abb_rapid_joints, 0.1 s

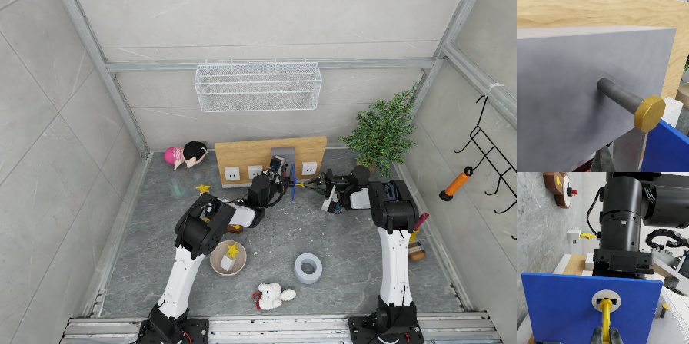R joints 2 137 74 82 -89 -75, 445 -120 124, -2 100 1, -4 -1 100, 4. L joints -36 130 73 56 -4 1, 510 -43 140, 85 -52 -2, -52 -85 -1, 0. Camera -132 49 879, 65 0 -76, -1 -100 -1
T_ROB_R: MoveAbsJ [2.2,137.4,74.0,81.6,-88.8,-74.6], vmax, fine, tool0;
T_ROB_R: g_MoveTo 3.7;
T_ROB_L: MoveAbsJ [-35.7,130.3,73.5,55.6,-4.2,0.8], vmax, fine, tool0;
T_ROB_L: g_MoveTo 0.0;

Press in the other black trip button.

T_ROB_R: g_MoveTo 0.0;
T_ROB_L: MoveAbsJ [-35.1,131.6,75.9,55.0,-3.3,1.0], vmax, fine, tool0;
